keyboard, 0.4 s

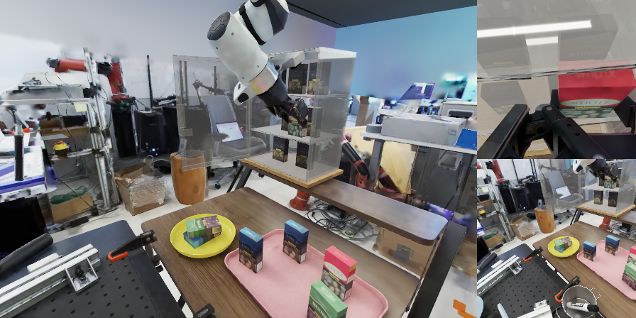R 174 110 683, 64 66 40, 53 -1 -84, 58. Camera 427, 0 32 95, 100 0 0

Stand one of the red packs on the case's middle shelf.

-
